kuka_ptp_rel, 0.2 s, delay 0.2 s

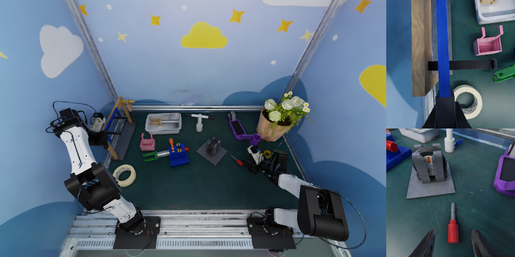R joints -9 73 21 11 -41 -30, 307 -242 89, 68 56 -48, 64 -77 0, 44. L joints 37 93 95 -69 16 35, 322 487 237, 48 0 -88, -3 -100 -2, 16. Camera -142 54 870, 65 0 -76, 0 -100 0

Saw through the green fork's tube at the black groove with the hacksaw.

R: GRIP(42.4)
L: PTP_REL {A1 0.08, A2 -0.19, A3 -1.39, A4 1.11, A5 0.02, A6 -0.02}
L: GRIP(0.0)
